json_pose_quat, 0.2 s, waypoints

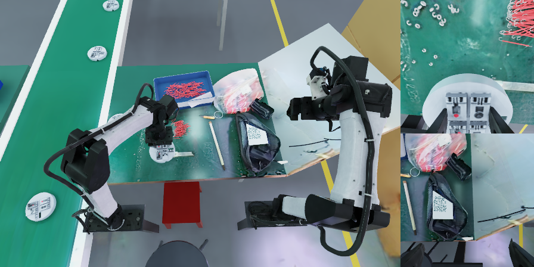R 274 -353 299, 45 1 -89, -1 -100 -1, 92. L 275 137 77, -5 3 -100, 9 -100 -4, 43. Camera -82 -19 855, 46 0 -89, -3 -100 -1
{"right": {"position": [0.274, -0.353, 0.299], "rotation": [0.007, -0.973, 0.005, -0.230], "gripper": 0.092}, "left": {"position": [0.275, 0.137, 0.077], "rotation": [0.017, -0.998, -0.046, 0.025], "gripper": 0.043}}

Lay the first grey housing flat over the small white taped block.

{"right": {"rotation": [0.006, -0.973, 0.005, -0.231]}, "left": {"position": [0.276, 0.099, 0.059], "rotation": [0.005, -0.997, -0.078, 0.010], "gripper": 0.032}}
